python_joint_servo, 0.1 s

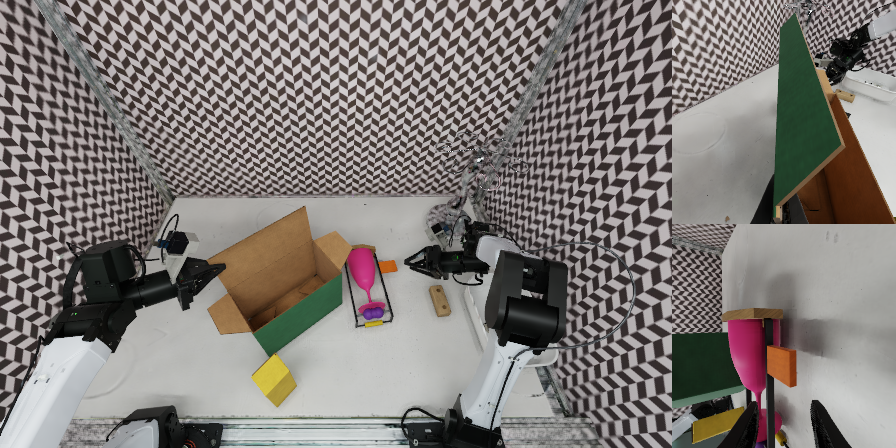R joints -16 118 78 -46 -60 -11, 403 -263 73, 26 83 -50, 9 -53 -84, 39. L joints 5 56 48 -25 55 25, 281 195 264, 55 -78 -31, -80 -60 7, 4. Camera -42 -53 797, 64 0 -77, 0 -100 -1
right.servo_j([-0.272, 2.062, 1.361, -0.812, -1.052, -0.195])
right.gripper.move(0.039)
left.servo_j([0.094, 0.985, 0.843, -0.430, 0.962, 0.429])
left.gripper.move(0.004)

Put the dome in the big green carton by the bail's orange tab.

right.servo_j([-0.262, 2.063, 1.360, -0.818, -1.072, -0.189])
right.gripper.move(0.040)
left.servo_j([0.095, 0.977, 0.850, -0.398, 0.965, 0.425])
left.gripper.move(0.000)
